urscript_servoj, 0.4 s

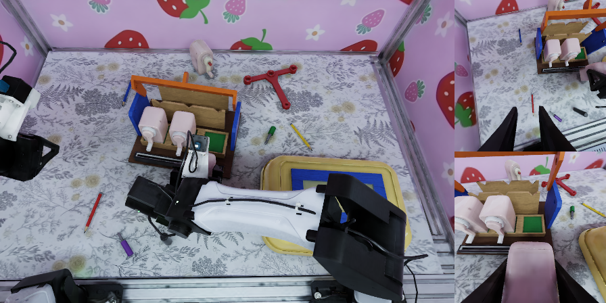R joints 69 116 81 -40 53 73, 272 36 101, 80 -13 -58, -18 -98 -3, 56. L joints 11 59 66 -65 14 23, 248 314 244, 56 -15 -82, -27 -96 -1, 31. Camera 0 -3 696, 47 -3 -88, -2 -100 3
servoj([1.2066, 2.0251, 1.4059, -0.6919, 0.9286, 1.2786]) # right
rq_move(96) # right
servoj([0.1912, 1.0273, 1.1566, -1.1315, 0.2433, 0.3976]) # left
rq_move(168) # left

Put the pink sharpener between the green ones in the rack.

servoj([1.1036, 1.9686, 1.4106, -0.6775, 0.9032, 1.0989]) # right
rq_move(215) # right
rq_move(170) # left
